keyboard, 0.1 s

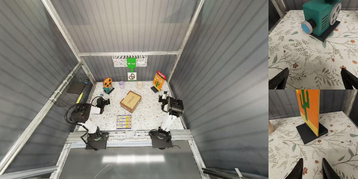R 317 832 564, -9 32 94, 99 15 4, 35. L -392 847 528, -15 48 86, 99 6 14, 94. Camera 901, -2 78 63, 100 2 0

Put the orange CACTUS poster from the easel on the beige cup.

R> d3 f3 w5 i1 q1 x1
